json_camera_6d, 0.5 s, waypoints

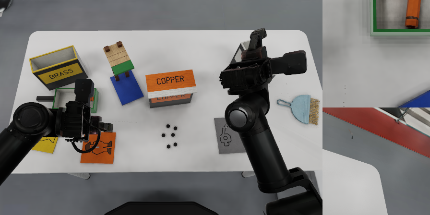R 336 -178 749, 58 -42 70, 28 91 31, 94. L -223 76 851, -1 16 99, 100 2 1, 54. Camera 848, 1 -37 -93
{"right": {"position": [0.336, -0.178, 0.749], "rotation": [0.766, -0.023, -0.643, 0.284, 0.909, 0.306], "gripper": 0.094}, "left": {"position": [-0.223, 0.076, 0.851], "rotation": [0.017, -0.986, 0.164, 1.000, 0.019, 0.008], "gripper": 0.054}}

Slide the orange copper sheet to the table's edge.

{"right": {"position": [0.336, -0.178, 0.749], "rotation": [0.766, -0.024, -0.643, 0.285, 0.908, 0.306], "gripper": 0.094}, "left": {"position": [-0.222, 0.076, 0.859], "rotation": [0.018, -0.985, 0.171, 1.000, 0.019, 0.003], "gripper": 0.055}}
